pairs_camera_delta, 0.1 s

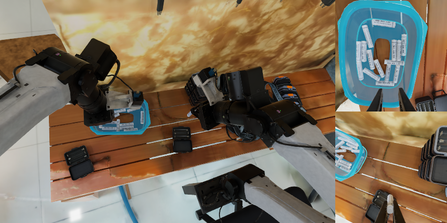R 83 -3 559, -54 -5 84, 80 -34 50, 10. L -172 12 547, 4 35 94, 18 92 -35, 24. Camera 615, 16 -38 -91

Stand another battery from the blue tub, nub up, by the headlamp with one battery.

R: position x=+13 y=+6 z=+11 rotation rx=+1.3 ry=+5.6 rz=-0.5 grip=-5 | L: position x=-12 y=+8 z=+0 rotation rx=-4.7 ry=-1.6 rz=+4.2 grip=+1
